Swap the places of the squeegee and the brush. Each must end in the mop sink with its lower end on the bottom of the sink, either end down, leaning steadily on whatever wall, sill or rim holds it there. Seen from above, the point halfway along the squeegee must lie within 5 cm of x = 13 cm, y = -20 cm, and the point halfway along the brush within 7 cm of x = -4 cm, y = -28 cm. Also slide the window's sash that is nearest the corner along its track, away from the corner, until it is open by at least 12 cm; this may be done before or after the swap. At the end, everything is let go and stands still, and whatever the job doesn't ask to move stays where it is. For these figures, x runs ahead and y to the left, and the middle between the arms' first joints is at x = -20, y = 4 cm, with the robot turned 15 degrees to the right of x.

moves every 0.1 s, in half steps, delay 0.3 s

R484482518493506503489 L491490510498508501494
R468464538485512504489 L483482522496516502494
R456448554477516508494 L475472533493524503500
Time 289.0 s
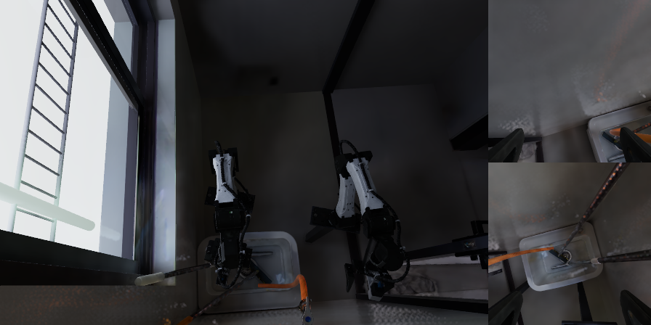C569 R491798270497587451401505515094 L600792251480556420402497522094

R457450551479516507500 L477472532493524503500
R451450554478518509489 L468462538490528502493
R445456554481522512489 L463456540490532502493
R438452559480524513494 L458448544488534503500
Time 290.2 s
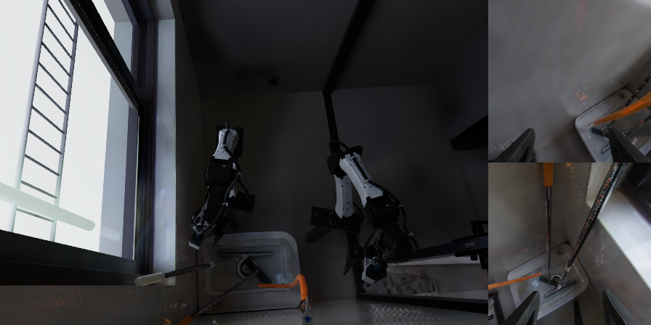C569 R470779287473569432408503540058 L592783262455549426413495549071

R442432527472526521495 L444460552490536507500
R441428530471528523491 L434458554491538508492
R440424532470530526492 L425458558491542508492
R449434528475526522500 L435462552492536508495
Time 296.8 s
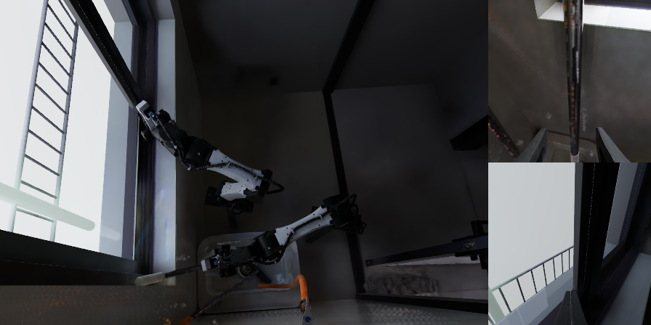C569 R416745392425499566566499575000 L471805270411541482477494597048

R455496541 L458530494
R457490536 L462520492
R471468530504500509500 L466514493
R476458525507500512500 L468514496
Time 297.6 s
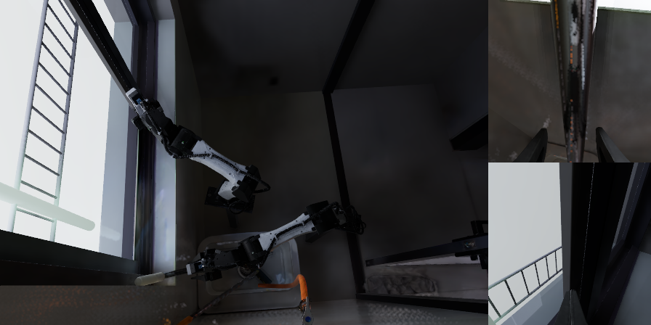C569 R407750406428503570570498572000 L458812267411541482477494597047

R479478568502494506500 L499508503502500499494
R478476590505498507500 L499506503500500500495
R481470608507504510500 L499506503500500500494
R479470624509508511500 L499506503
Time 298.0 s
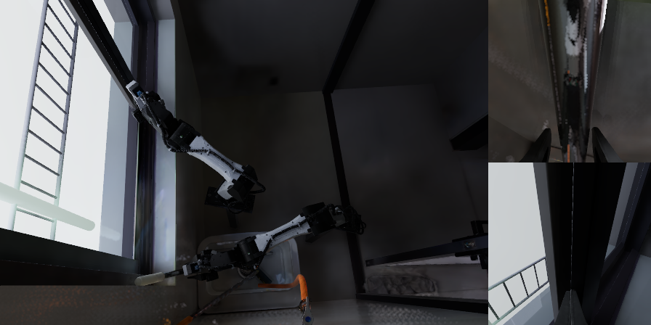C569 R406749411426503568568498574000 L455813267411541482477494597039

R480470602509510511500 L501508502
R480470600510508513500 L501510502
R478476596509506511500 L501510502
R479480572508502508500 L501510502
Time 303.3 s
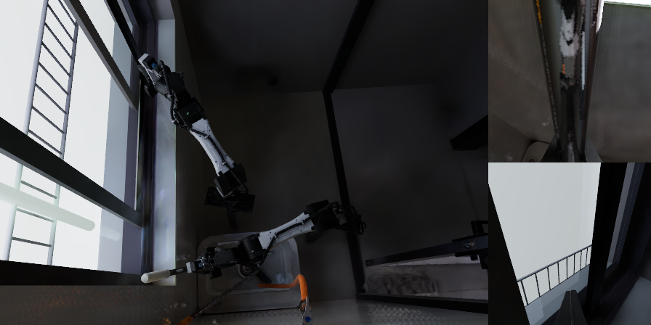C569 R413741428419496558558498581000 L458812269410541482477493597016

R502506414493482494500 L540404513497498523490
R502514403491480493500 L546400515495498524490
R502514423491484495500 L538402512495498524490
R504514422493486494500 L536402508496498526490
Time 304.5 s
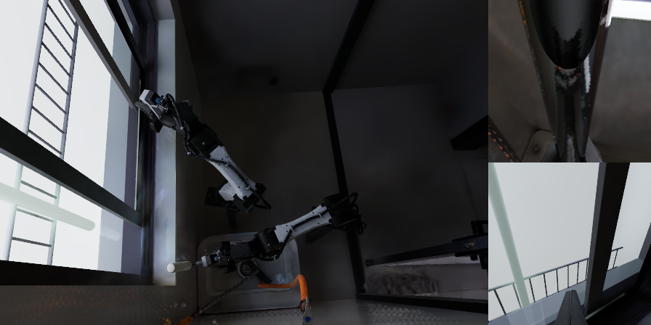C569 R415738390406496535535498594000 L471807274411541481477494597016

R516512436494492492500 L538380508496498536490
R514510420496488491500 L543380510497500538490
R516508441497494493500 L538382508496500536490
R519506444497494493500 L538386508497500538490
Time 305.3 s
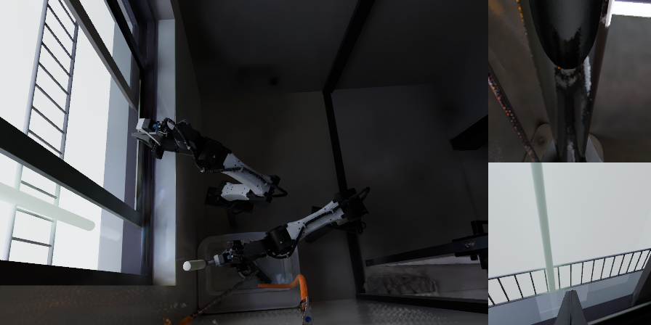C569 R414740363401501514514499599000 L481805274410539479476495597016

R529498451499492494507 L535400511496502536490
R529500431499484492500 L540402511496502536490
R526500454498490494500 L533404510497502534490
R528502460498490494500 L533408510497502534490
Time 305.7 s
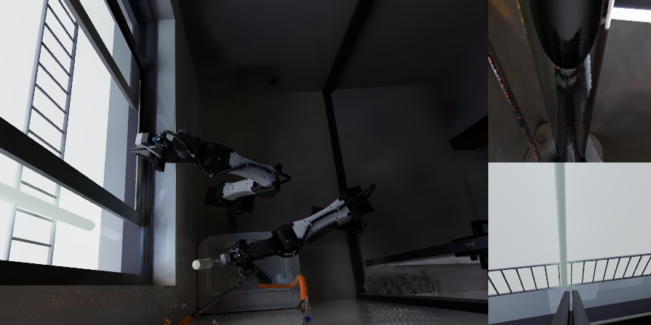C569 R415741350400504502502499600006 L485804274410537479476495597016

R531506454499488492500 L535412511497504534490
R531506441499482492500 L540412511497504534490
R536510441499478492506 L540416511497504534490
R536512446498478490506 L539422514497504534490
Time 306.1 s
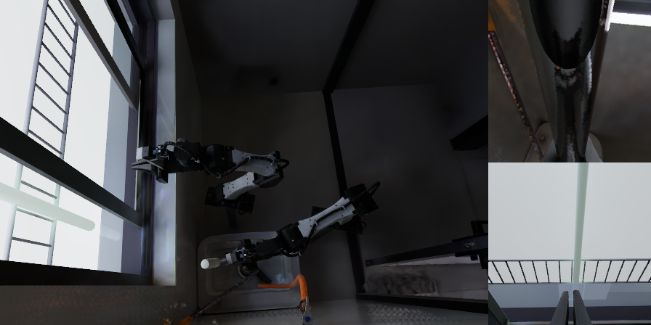C569 R417741337401506488488498599005 L489802275409535480476494597016

R532512458496482491500 L534424514496504532490
R535520455498476490500 L534428514496504532490
R538524451499472492500 L533432512496504532490
R534526457499476492500 L529434512496504530490
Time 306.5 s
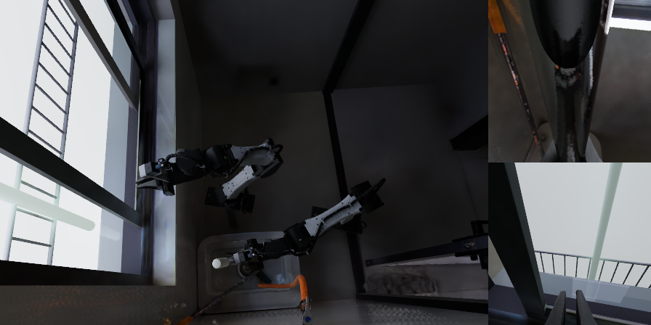C569 R422743323405510470470497595010 L495800275408533480477494597016

R539538449500470489506 L520438511497504528490
R541544443502466488506 L513440510497504528490
R538540451501470491500 L511440511497504528490
R539546449501466491505 L509440511496504526490
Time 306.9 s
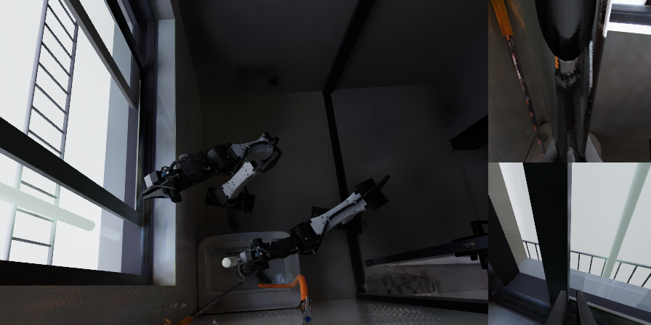C569 R427745315410511457457498590012 L499799275407530480477493597016

R543550447501464493505 L509442511498502525490
R542542451500466496500 L509442511498502525490
R548538449498464501505 L508442508498502525490
R550538450497464503505 L500446504499502522490
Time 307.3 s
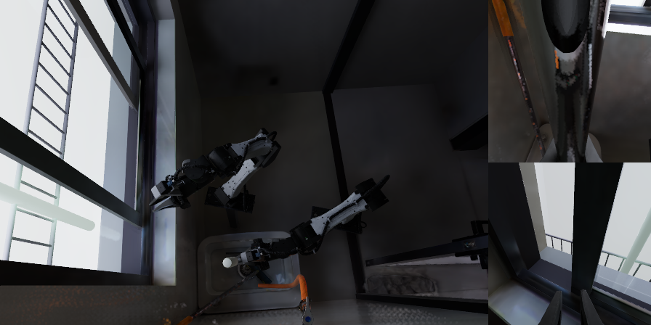C569 R433753307419515443442498582019 L499799275406529480477493597016

R551540452497464503500 L496448502498502520490
R552540454498466505506 L494448501498500520490
R550540455498466505506 L494450501498500520490
R553546456498466505500 L494450501497500519490
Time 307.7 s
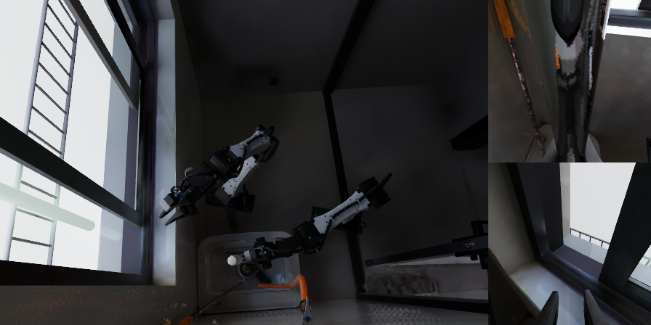C569 R440763298432518429428499569024 L501798276406528481478493597016

R537526469496476506500 L494452501497500519490
R539526470496476506506 L494452501494500518490
R542530467493476505506 L496456500490500513490
R549546462495472504500 L497462499489500511490
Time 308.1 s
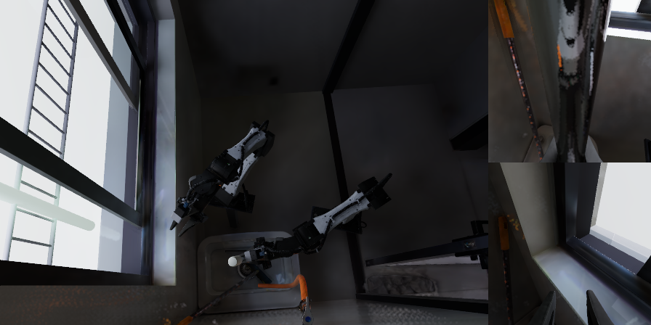C569 R448773291445520419417498556030 L501798276405526482478490597016

R538534471495478504500 L500472500492500506490
R533530471495480504506 L499482498493500503490
R536530467493478503506 L499492498
R546544461494474502500 L499496498
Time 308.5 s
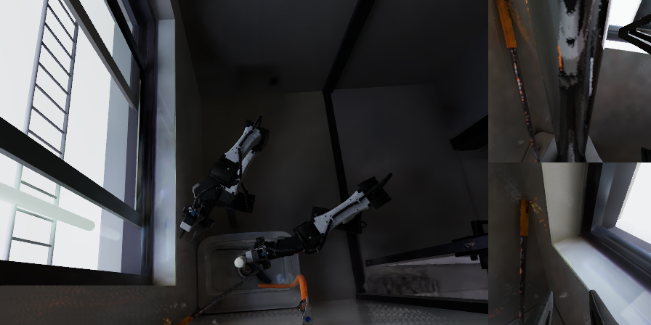C569 R455782285457521412410497544035 L500794276404520481479489597016

R535532470494480501500
R534528468493480499507 L499496498
R533528464490480498507 L499496498
R539544455491476495500 L499496498
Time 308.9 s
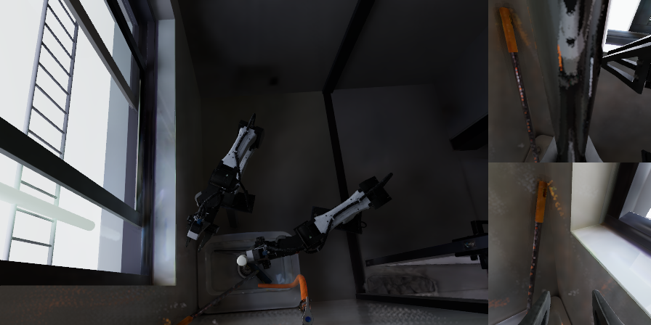C569 R461792280467522408406497533040 L500793276404519481479490597016

R534532464492480497500 L499496498
R530528459491482493500 L499496498
R526530450490484487500
R528546438493482483500
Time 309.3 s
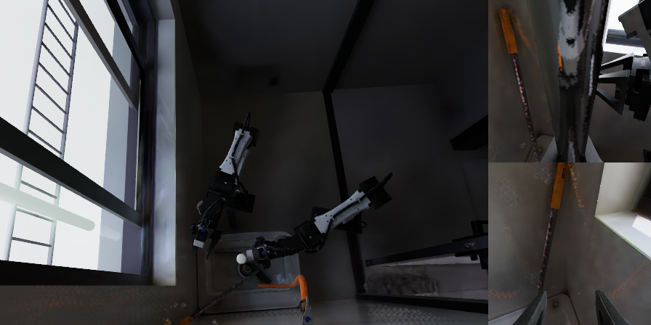C569 R466801275477523405403498523047 L500793276404519481479492597016

R523536451496484485500 L501504497
R519528448492486482500 L501506497
R517522443488486477500 L501506497
R518532436489484474500 L500506500
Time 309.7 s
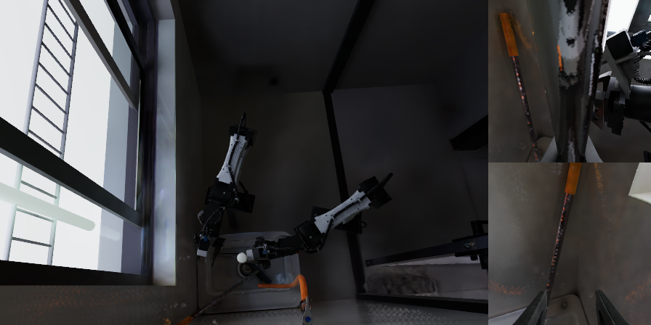C569 R470811268486524404401502515047 L500792276404518481479492598016

R516528445491486478500 L500506500
R514514452489488479500 L500506500
R512498458485490480500 L501504497
R508494457486492482500 L501506497
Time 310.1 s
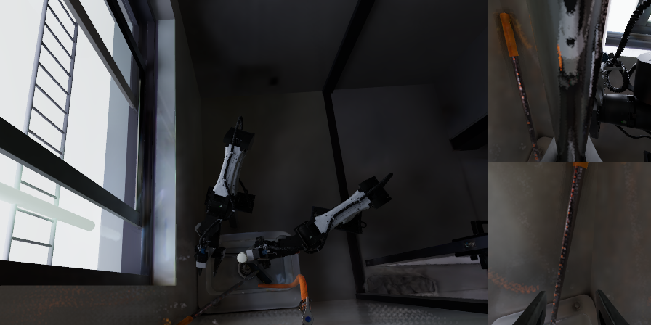C569 R472820259494527404401512509047 L500792276404518481479492598016

R506504463490494482500 L500506500
R504504470493496483500 L500504500
R503502477494496485500
R502502480494498487500
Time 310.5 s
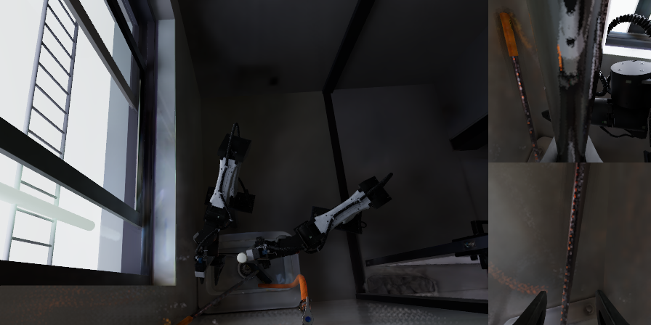C569 R473824253501525403402521504047 L500792276404518481479492598016

R503502481495498489500
R503506481498498490500
R503508481498498490500
R502504484498498490500
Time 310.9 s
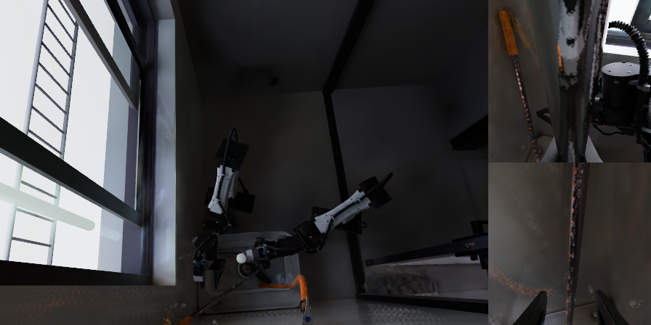C569 R474826250504523403403526502047 L500792276404519481479492597016

R502500488497498493500
R503496492498498494500
R501496493
R500500496
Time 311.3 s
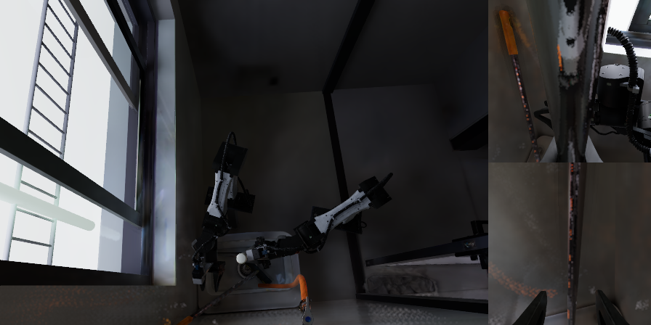C569 R474828248506523403404528501047 L500792276404519481479492597016

R500500496
R500500496
R500498496
R498496496
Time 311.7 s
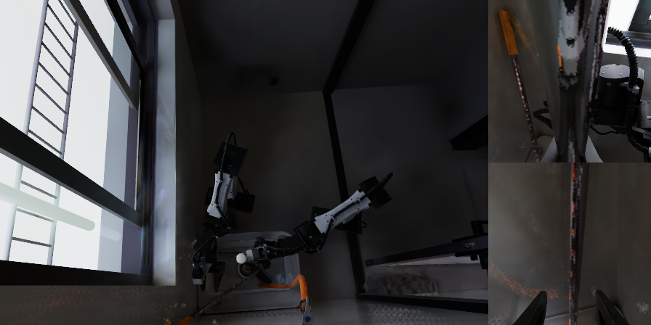C569 R474827247506522403404529500047 L500792276404519481479492597016

R498494496
R498492496
R498492496
R498492496
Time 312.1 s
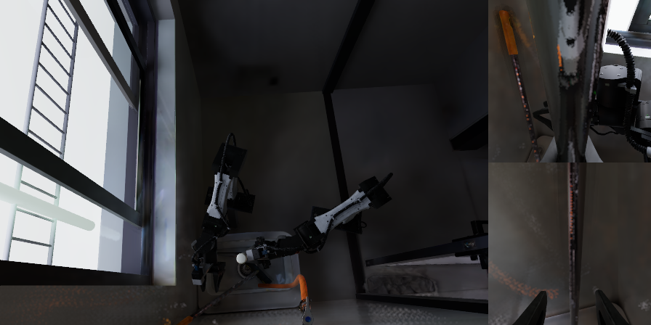C569 R474828247507523403405531501047 L500792276404519481479492597016

R498492496
R499494498
R499496498
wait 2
R498506479 L500502500501500497490
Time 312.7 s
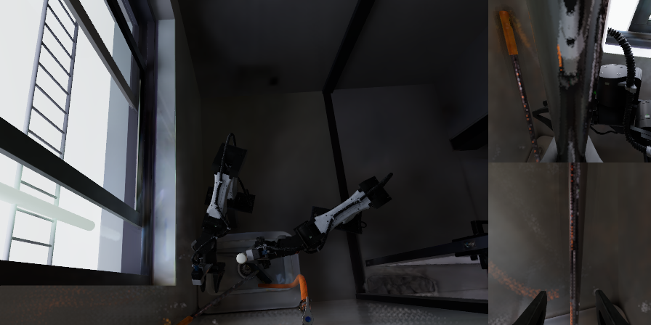C569 R474827247507522403405531500047 L500792276404519481479492597016

R498512460
R498514449 L500502500502500495490
R498510449 L500506500502500495490
R501496467 L500506500502500495490
R500494470494502502500 L500508500501500493490
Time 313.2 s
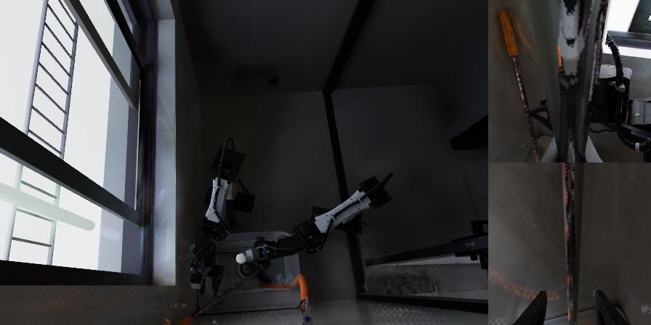C569 R473829243507524403405531501047 L500792276404519481479492597016

R497498473494504502500 L500508500501500493490
R498502475 L500506500
R499506477 L500506500
R498502481 L498504501500502496490
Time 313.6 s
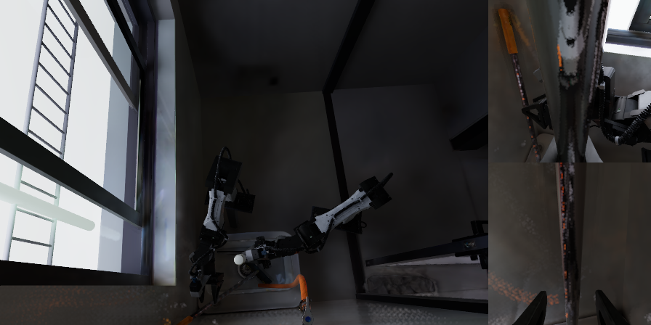C569 R473830237508523403405531499047 L500792276404521481479491597016

R499500478 L497502499
R498502486 L497502499
R500506485500504500496 L497504499
R500508485 L498506501
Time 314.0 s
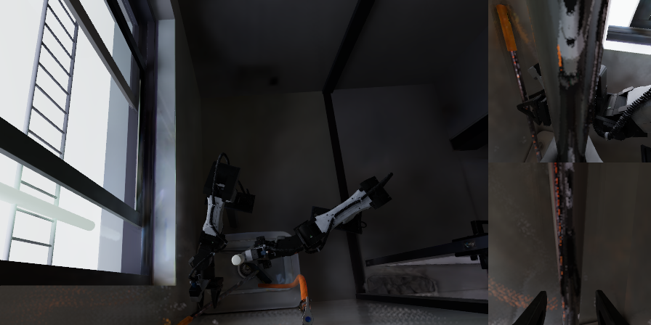C569 R473831234508522403405531499047 L500792277404523482479491597016

R499508483 L500506500
R499506487501504502485
R499504494501504502485
R501502497501504502492
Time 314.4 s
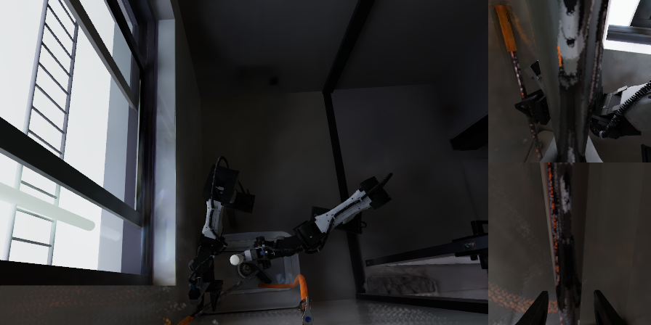C569 R473831231508522403405531499044 L500792276405524482479492597016

R502504499
R502504499
R502504499
R502504499500502500471
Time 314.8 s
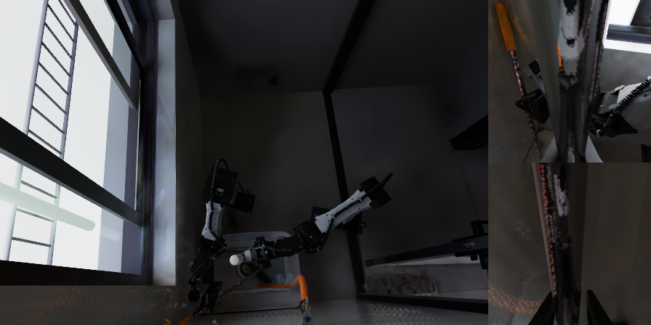C569 R472831230508522403405531499029 L500792276405524482479492597016

R500504500500502500471
R498504501502502499485
R498504501502502499485
R498504501502502499485
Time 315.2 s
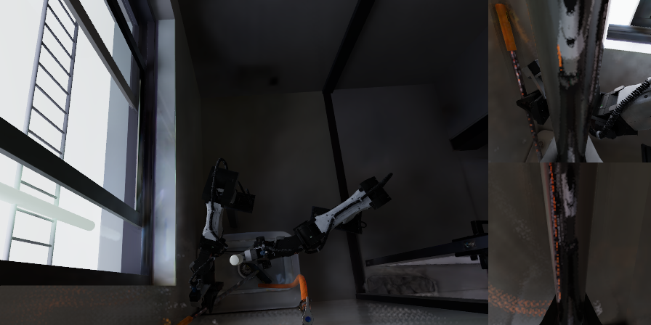C569 R473831230507522403405531500016 L500792276405524482479492597016

R497504499
R498504501
R498504501
R497504499
R498504501
R498504501
R498504501
R497504499
R501486506498502501490
R504468514497502503490
R504450520495504504490
R504434529492504506490
R503418533490502507490
R503414538488502507490
R498416542491502508490
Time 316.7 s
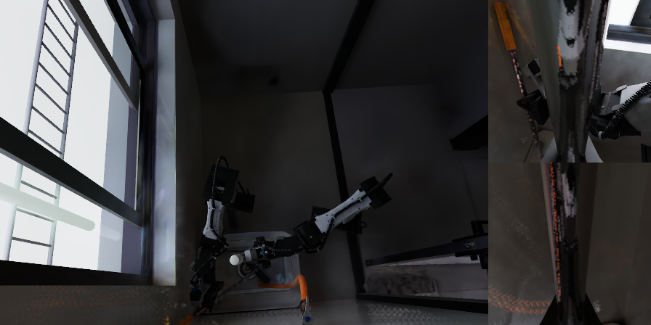C569 R473830231506523403404529501016 L500792276405524482479491597016

R493414544492506508490
R485410546493510509490
R477404547494514511490
R476418536493514509490
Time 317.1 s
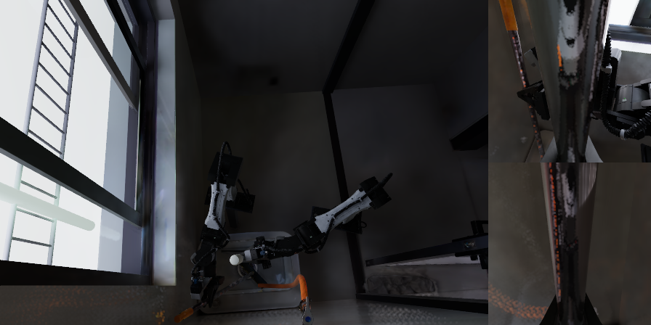C569 R473818236504518402403525501016 L500792277405524482479491597016

R469420539494518511490
R467420545496522511490
R471436539497518508490
R470432548493524509490
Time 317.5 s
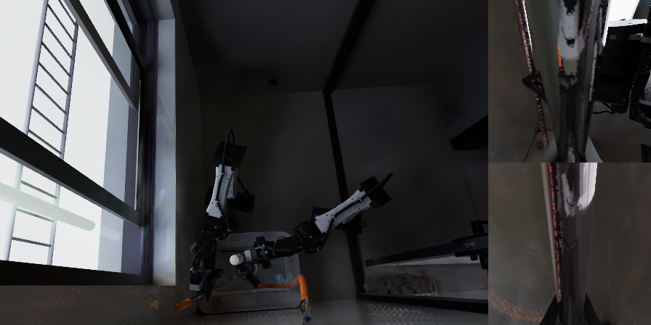C569 R471807241498516401402520506016 L500792276405524482479491597016

R469432555493528509490
R466430569494536511490 L497502499
R467424580492542512490 L496502495501498497490
R466430584491548510490 L490506487501494497490
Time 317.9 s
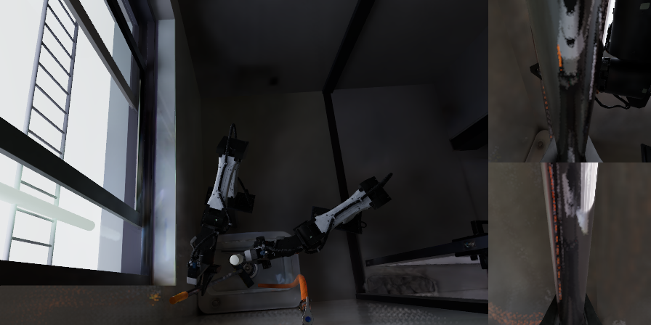C569 R467801246487516402403517515016 L500792277405524482480491598016

R465436587491554510490 L484508478500492496490
R460448585492558508490 L476508469501488493490
R458456585493560505490 L470500461499484494490
R457462582493562503490 L467490453498482496490
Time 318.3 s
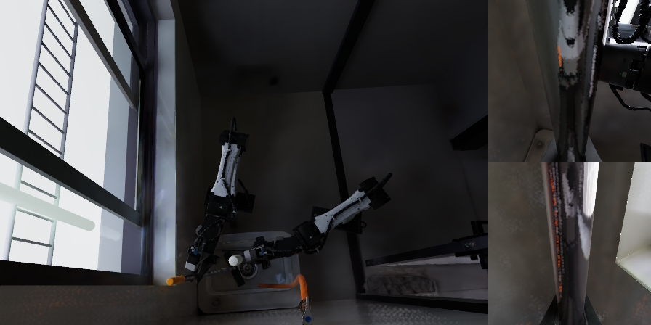C569 R462793256468514406406511533016 L500794276405525483480491597016

R459466578492562501490 L466486451497480497490
R461468577490564502490 L463490444496476495490
R461472577492564501490 L459496439496474491490
R462474575491562499490 L456504432497470488490
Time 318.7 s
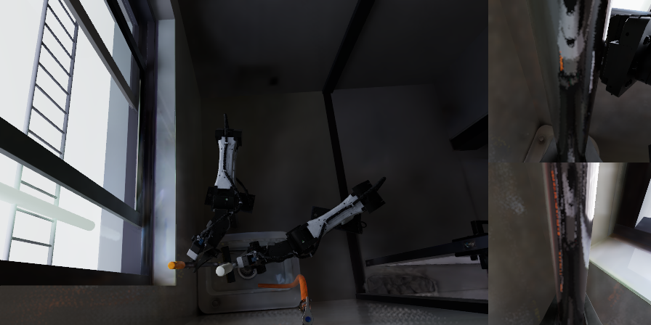C569 R459790265446513417417507555016 L495798272407530480476490596016

R464478570493560499490 L457510429496468486490
R471484558495550498490 L462514431496468486490
R476490550496540500490 L466514436499470487490
R479496544496530500490 L474512439499472487490
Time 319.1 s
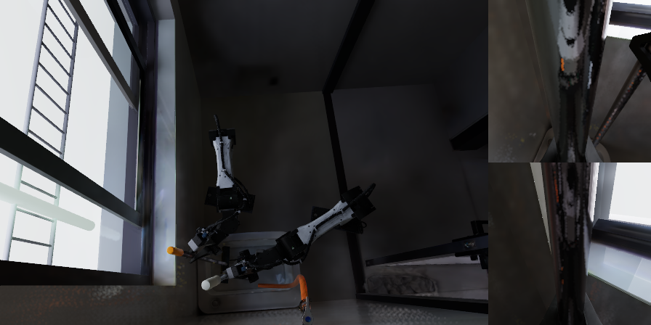C569 R455788274426510433433506574016 L488799262411534470466493594016

R482502538496524502490 L479510441500472489490
R486510532498518501490 L486510443498472490490
R488518529498516501490 L493510442498472490490
R491534525500512500490 L493512449498476490490
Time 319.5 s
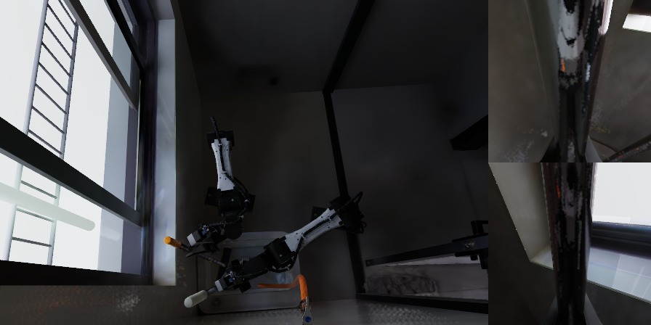C569 R453787279416510446447508584016 L482803253417539460455496589016

R492548523502512499490 L494510455499478492490
R492558521504510500490 L495508463499480492490
R492550521503508501490 L497506468499482494490
R493542518498508501490 L499502472499486494490
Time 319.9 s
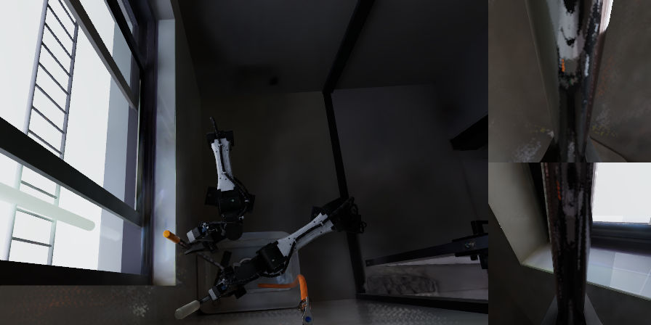C569 R451789281413509451452510587016 L479805247422541453448499586016

R493532518496508502490 L501500478500488496490
R493526518496506502490 L502500480500488496490
R493522518496506502490 L503500481500488496490
R493520518496506502490 L504500483500488496490
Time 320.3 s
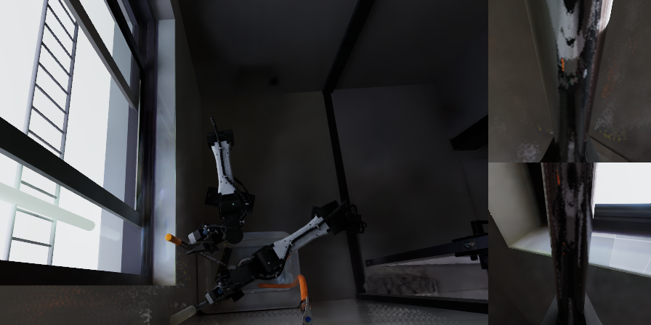C569 R451797282413510452453508588016 L477807244424543451446500584016

R493518518496506502490 L504500483500488496490
R493518520496506502490 L504500483498490496490
R493512520496506502490 L502500484498490496490
R493506520496506502490 L503500486499490498490
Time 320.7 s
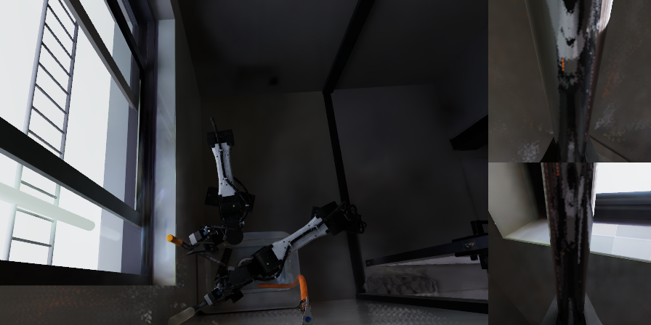C569 R451800282412510453453507588016 L477807244425544450445500583016

R493502518496506502490 L504498485499490498490
R493502518496506502490 L504496485499490498490
R494500516 L504496485499490498490
R496500511 L503496488499492498490
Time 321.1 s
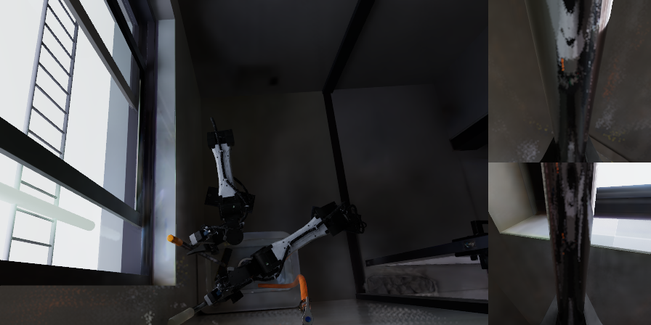C569 R451802282412510453454508588016 L477808243425544450445500583016

R498500505 L503500492499494498490
L503502497
L502504499
hold
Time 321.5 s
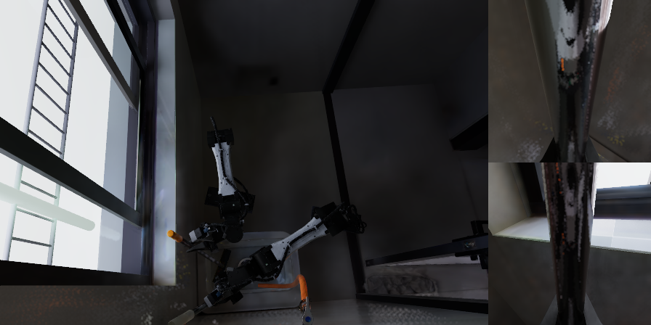C569 R450802284411509455455509589016 L477807242427544448442501582016

hold
hold
L498496501
hold
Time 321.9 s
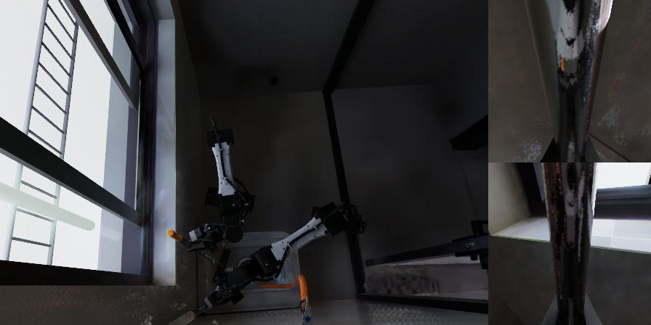C569 R450802284411508455456509589016 L478808242428545447441502581016

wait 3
R497522499 L497504499
R495542498503498497490 L496508495
R497538497 L496508495
R498534494 L495510493
R498534494 L497506493501502502490
R499532492 L497502493
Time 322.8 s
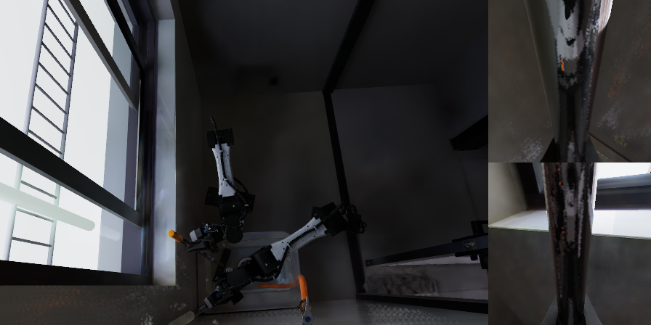C569 R450806285411509455456509589016 L477808241428545447441502581016

R499528492 L498500494
R501524491 L495500498500504504490
R500522489 L494500501498504505490
R500520489 L494500501498504505490
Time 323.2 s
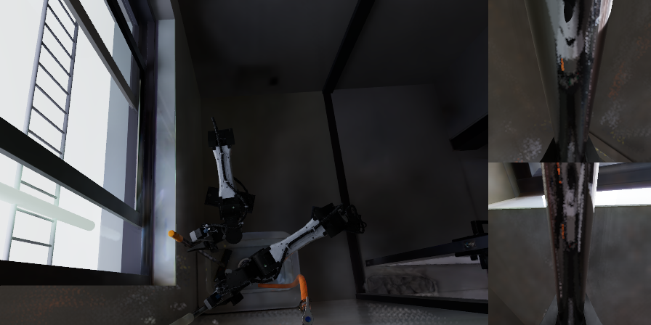C569 R450811285411510456456509590016 L478810240429546447440502580016

R502518488 L495502498498504505490
R502518488 L495504498500504504490
R502516488 L495506498
R502516488 L494506501
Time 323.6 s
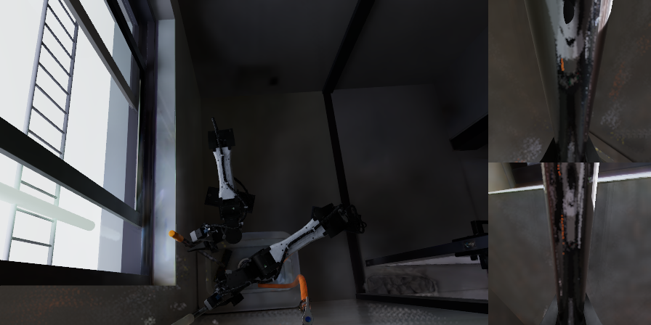C569 R449814285411510456457510590016 L478810240429546446440502580016

R502512488 L494506502500504504490
R502508488502494499490 L494504502498504505490
R502504488502494499490 L494504502498504505490
R502504488 L494504502498504505490
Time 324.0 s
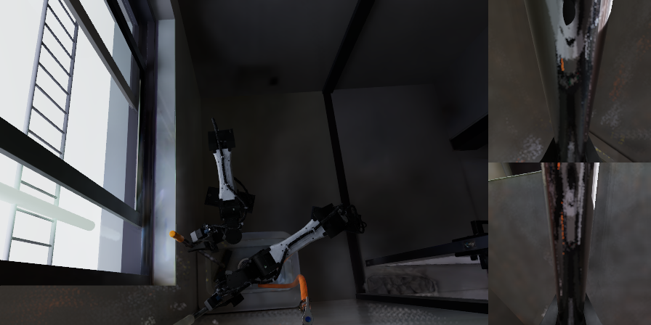C569 R449817285411510456457510590016 L478811240430546446440502580016

R502502490 L495506504
R501502491 L497510503
R501502491 L500512504
R501502493 L501508502
